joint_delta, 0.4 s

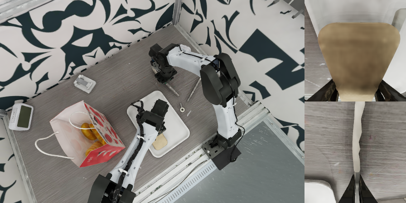R joints 6 128 97 -60 0 0, 416 -262 17, -2 -1 -100, 11 -99 0, 8. L joints -58 127 98 -62 0 -57, 222 -50 30, -1 1 -100, -1 -100 -1, 61. Camera 149 -10 747, 27 -17 -95, -55 -83 -1

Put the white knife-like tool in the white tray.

R500500500500500500494 L500502498504500501494
